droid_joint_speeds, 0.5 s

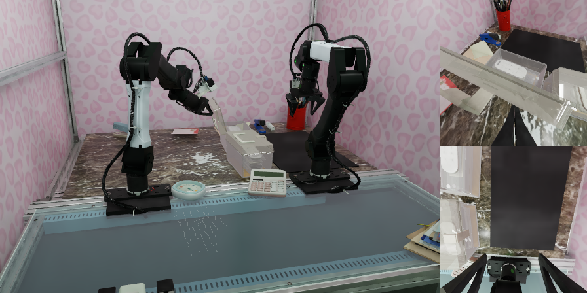R joints -3 61 64 -80 -1 -7, 189 -309 194, 23 2 -97, 7 -100 0, 80. L joints -28 99 69 -15 33 27, 360 7 168, 27 -76 -59, -94 -35 3, 0. Camera -1050 275 520, 92 -20 -32, -21 -98 0

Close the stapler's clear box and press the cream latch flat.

[0.00, 0.00, 0.00, 0.00, 0.00, 0.00, 0.13, -0.30, 0.37, 0.70, -0.44, -0.31, -0.11, 1.00]
